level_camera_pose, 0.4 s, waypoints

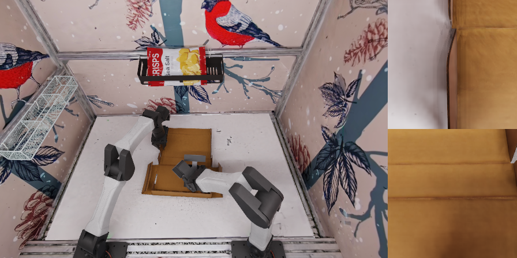R -12 873 409, 4 77 63, 100 1 -7, 41. L -191 858 598, 1 98 22, 100 0 -6, 23. Camera 887, -1 76 65, 100 2 0
R497718352504577563600501493041 L452715400501598522600500494023

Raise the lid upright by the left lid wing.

R498720351505580560600499494042 L452713400502597523600500494024
